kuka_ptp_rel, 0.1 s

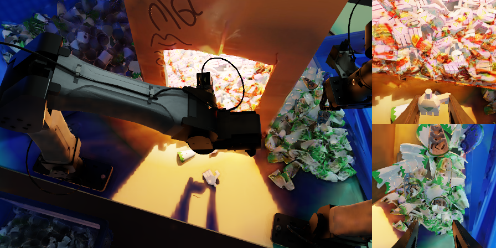R joints 4 89 72 -66 -4 -18, 295 -279 143, 12 7 -99, 37 -93 -3, 45. L joints -75 101 73 -52 -36 -91, 186 -4 122, 61 2 -80, 27 -95 18, 36. Camera -113 -30 717, 41 12 -90, 27 -96 0

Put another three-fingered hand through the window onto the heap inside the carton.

R: GRIP(45.3)
L: PTP_REL {A1 0.99, A2 0.03, A3 -0.68, A4 3.43, A5 -1.89, A6 2.86}
L: GRIP(31.1)
